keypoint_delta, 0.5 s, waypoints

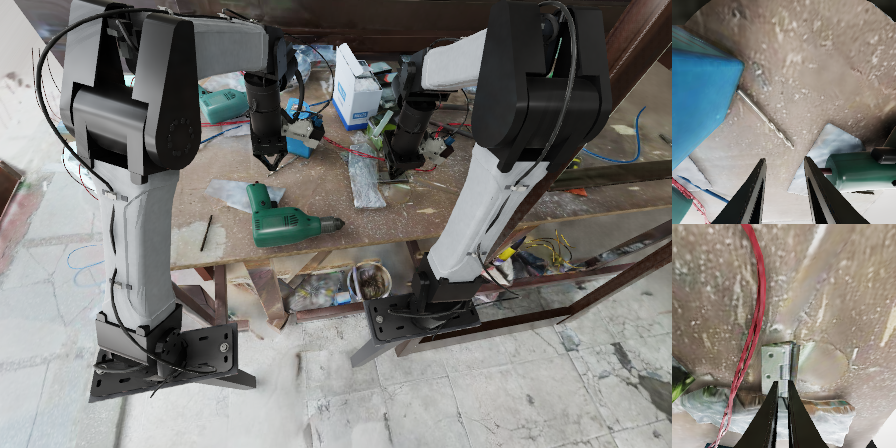R 184 501 456, 1 100 -2, 16 -2 -99, 11. L -100 479 456, -1 100 -1, 21 -1 -98, 41. Camera 525, 8 85 52, 100 -9 0

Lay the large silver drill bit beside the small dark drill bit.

R501500502491501533510499466 L501514500501500497499500505
